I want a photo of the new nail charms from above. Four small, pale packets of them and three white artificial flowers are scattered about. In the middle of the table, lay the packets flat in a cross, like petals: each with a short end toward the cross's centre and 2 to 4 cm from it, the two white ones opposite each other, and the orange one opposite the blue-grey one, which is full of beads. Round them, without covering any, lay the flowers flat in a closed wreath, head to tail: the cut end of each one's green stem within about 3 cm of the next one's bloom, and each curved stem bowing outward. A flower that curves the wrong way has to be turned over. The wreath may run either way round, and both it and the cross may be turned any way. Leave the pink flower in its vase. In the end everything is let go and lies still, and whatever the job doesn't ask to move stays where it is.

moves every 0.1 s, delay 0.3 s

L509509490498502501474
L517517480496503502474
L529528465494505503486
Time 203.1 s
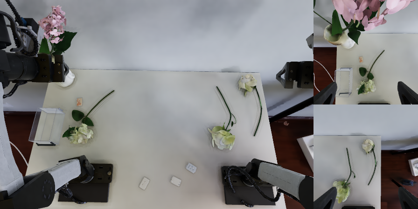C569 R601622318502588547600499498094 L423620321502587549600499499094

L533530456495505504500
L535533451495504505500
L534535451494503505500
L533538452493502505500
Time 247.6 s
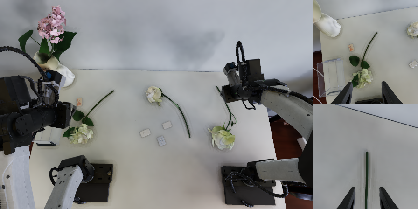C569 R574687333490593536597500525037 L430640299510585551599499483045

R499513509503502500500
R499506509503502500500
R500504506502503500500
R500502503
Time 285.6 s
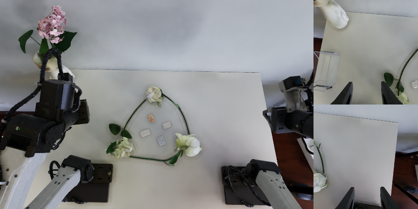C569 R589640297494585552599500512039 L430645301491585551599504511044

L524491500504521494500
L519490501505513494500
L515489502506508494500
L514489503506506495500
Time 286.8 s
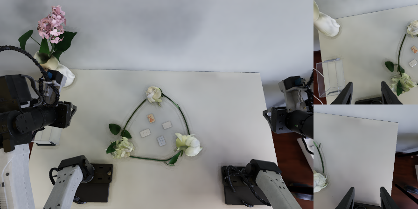C569 R589640297494585552599500512039 L431640299511586550598499482044

hold
hold
hold
hold
hold
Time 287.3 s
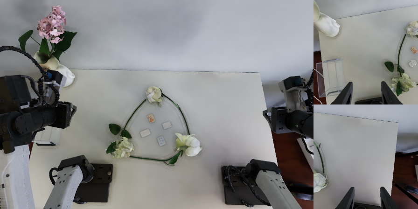C569 R589640297494585552599500512039 L431640299511586550598498482044

hold
hold
hold
hold
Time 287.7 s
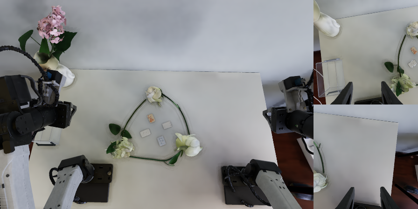C569 R589640297494585552599500512039 L431640299510586551598498483044

hold
hold
L499501499
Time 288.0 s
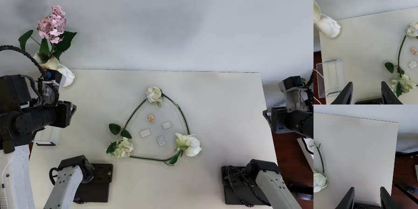C569 R589640297494585552599500512039 L431640300510585551598498483044

done
